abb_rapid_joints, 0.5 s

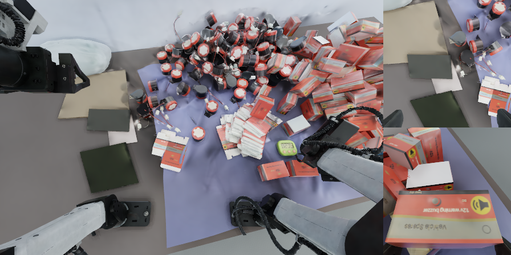R joints -37 81 25 6 48 45, 153 -499 69, -11 -85 -52, -99 14 -3, 93. L joints 13 76 98 -83 6 11, 278 274 317, 50 0 -87, 0 -100 0, 94. Camera 58 -3 561, 41 0 -91, 0 -100 0
T_ROB_R: MoveAbsJ [-36.8,81.4,24.8,5.6,48.1,44.6], vmax, fine, tool0;
T_ROB_R: g_MoveTo 92.7;
T_ROB_L: MoveAbsJ [12.6,76.4,98.2,-82.7,6.3,11.0], vmax, fine, tool0;
T_ROB_L: g_MoveTo 94.0;

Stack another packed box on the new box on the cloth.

T_ROB_R: MoveAbsJ [-39.6,85.2,24.6,13.4,45.8,40.5], vmax, fine, tool0;
T_ROB_R: g_MoveTo 93.5;
